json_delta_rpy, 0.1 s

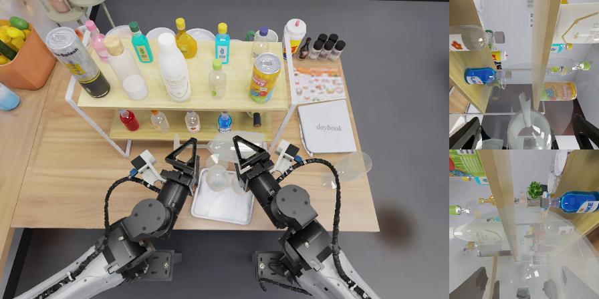R 260 -53 312, 85 53 -6, -5 -4 -100, 76. L 252 47 308, 94 -35 -3, 2 -2 100, 93. Camera 46 -16 828, 38 -1 -93, 1 -100 2

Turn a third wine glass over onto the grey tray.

{"right": {"grip": 0.74}, "left": {"position": {"x": 2.0, "y": -1.5, "z": 1.3}}}
